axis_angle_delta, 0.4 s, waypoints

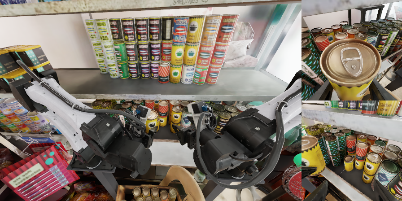R 64 -81 233, 81 53 -24, 55 -83 1, 72. L 64 47 211, 84 -46 -28, -48 -87 -3, 53. Camera -245 5 570, 79 8 -60, 8 -100 -4

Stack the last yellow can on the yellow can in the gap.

right position: 0.0 0.0 0.0; rotation: 0.88 0.48 -0.04 0.1; gripper: 7.3
left position: 3.3 0.3 -4.8; rotation: -0.26 -0.22 0.94 9.9; gripper: 4.0
